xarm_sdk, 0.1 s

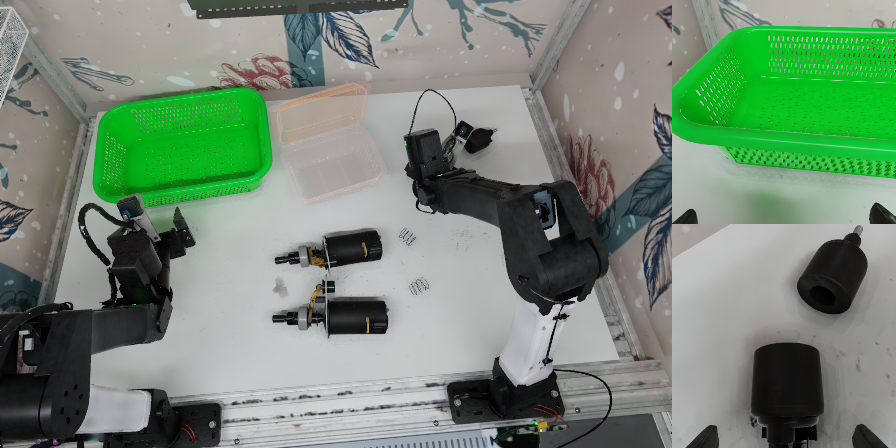R 481 -270 54, 67 -37 -64, -59 -80 -15, 73. L 375 331 98, 92 21 -32, 22 -98 -1, 93. Camera -43 -7 847, 45 -3 -89, -8 -100 -1
right.set_servo_cartesian([481.4, -270.0, 53.9, -167.0, -48.7, -46.2])
right.set_gripper_position(666)
left.set_servo_cartesian([374.5, 330.8, 98.4, -179.0, -71.1, 11.7])
left.set_gripper_position(850)

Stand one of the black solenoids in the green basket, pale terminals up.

right.set_servo_cartesian([478.1, -272.0, 70.0, -166.6, -45.5, -46.0])
right.set_gripper_position(659)
left.set_servo_cartesian([374.5, 330.8, 98.5, -179.0, -71.1, 11.7])
